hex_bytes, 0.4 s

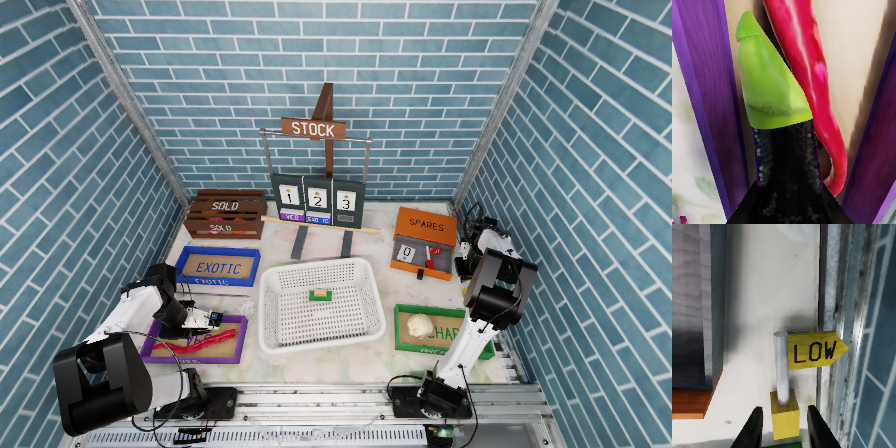R 442 844 474, 14 99 1, 99 -14 -6, 31. L -418 836 301, 0 100 0, 2 0 -100, 37. Camera 893, 0 76 64, 100 -1 0

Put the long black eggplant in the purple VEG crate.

7FB80485A7F47FB7F2AB87FE8008A6801800800A89
